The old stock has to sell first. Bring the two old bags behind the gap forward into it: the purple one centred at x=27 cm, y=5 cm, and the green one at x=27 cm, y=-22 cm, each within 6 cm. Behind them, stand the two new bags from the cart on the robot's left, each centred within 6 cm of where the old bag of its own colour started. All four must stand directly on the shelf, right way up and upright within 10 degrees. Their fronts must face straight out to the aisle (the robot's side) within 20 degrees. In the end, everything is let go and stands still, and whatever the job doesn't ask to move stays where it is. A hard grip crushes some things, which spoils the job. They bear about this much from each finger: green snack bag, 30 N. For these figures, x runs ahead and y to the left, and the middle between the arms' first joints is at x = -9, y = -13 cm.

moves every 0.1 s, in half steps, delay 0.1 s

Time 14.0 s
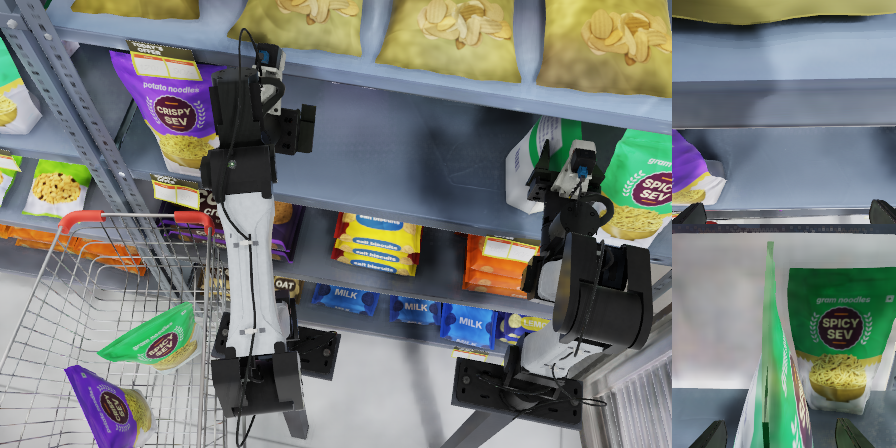C563 R597726403519491598598499480062 L480699401515556581598500481093

hold
hold
hold
hold
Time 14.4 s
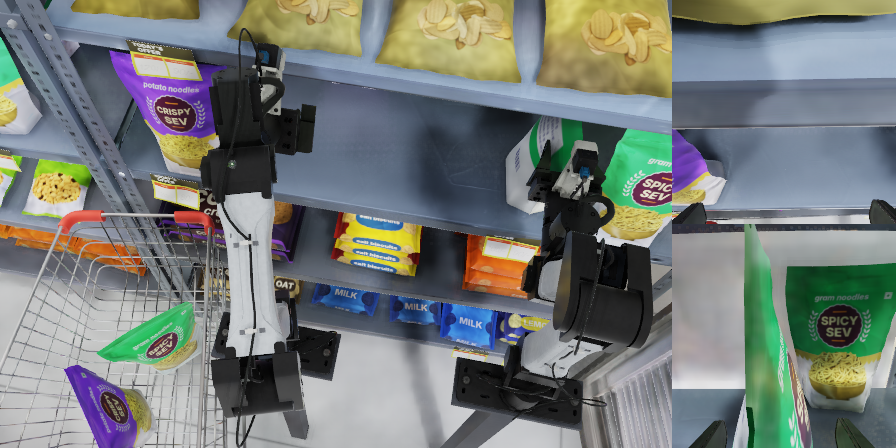C563 R597727403520491598598500480062 L480699401515556581598500481093

hold
R496500486496498499500 L475506491497500510500
R490500473490498499500 L448512485494500519500
R482498452484496502500 L404522472487494528495
R476490441486494500500 L378522463484488532495
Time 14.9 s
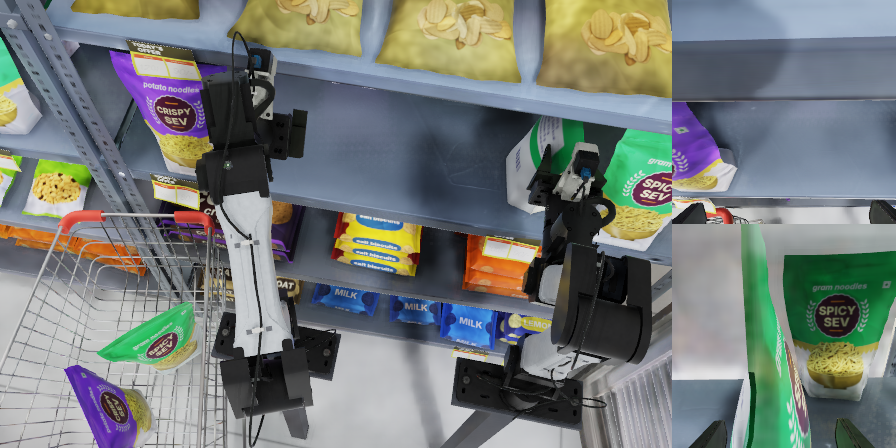C563 R597729401521499598598501479062 L473702399509561579599504485092

R472476437490494499500 L361526455478484529493
R468476440492492499500 L353526452473482526495
R448476444492486497500 L348530449470482516494
R429480451492478497500 L350534447467484508500
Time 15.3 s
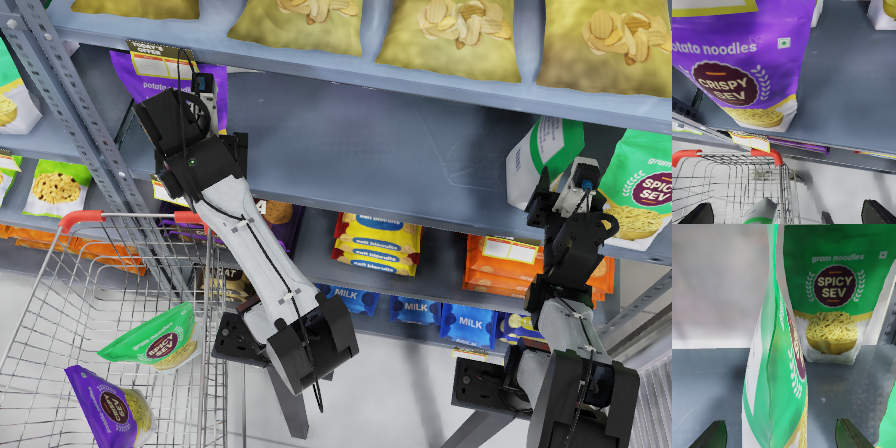C563 R594730390520512597598501480062 L449711389490575565599512502083

R396476493503464496500 L355540440470486500495
R375464534518452496500 L361544435473486495500
R377480562518448498500 L369546422481488494495
R386496571514450498500 L374548415485490494500
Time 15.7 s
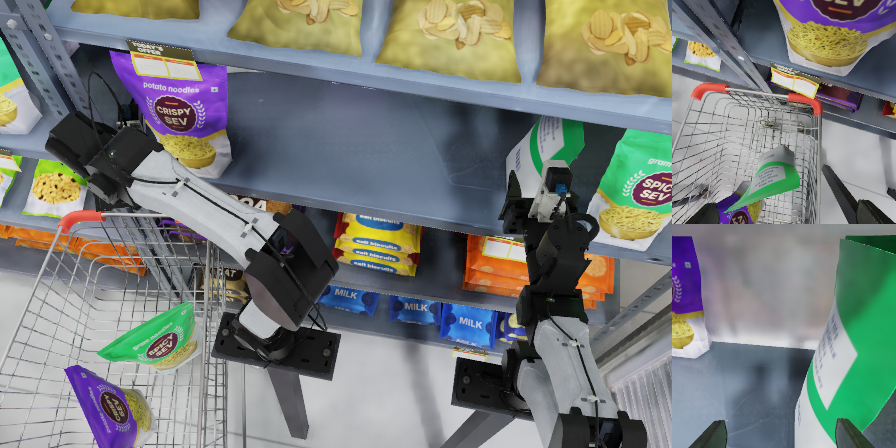C563 R578726390500508600600501499062 L424723378487588545598507516077

R390498583514448500506 L385554402491490493495
R387488591516444502506 L392556397495490495500
R392486603519442504500 L403558387499490496495
R393486611521440507500 L407558385502492500500
